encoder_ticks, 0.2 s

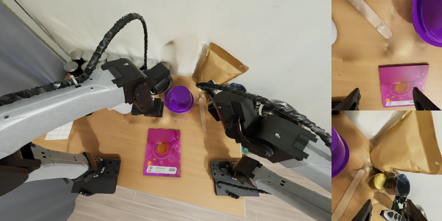R joints 42 58 42 -31 44 -14, 273 -216 198, 83 -17 -53, 27 -71 65, 51. L joints -48 99 82 -69 -2 -44, 223 70 141, 7 -3 -100, -7 -100 2, 76. Camera 57 -2 572, 38 1 -92, 2 -100 0
2531,2703,2526,1691,2545,1889,51,1502,3171,2980,1257,2027,1550,76

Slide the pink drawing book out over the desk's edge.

2473,2687,2596,1602,2468,1911,52,1479,3209,2971,1294,2045,1504,76
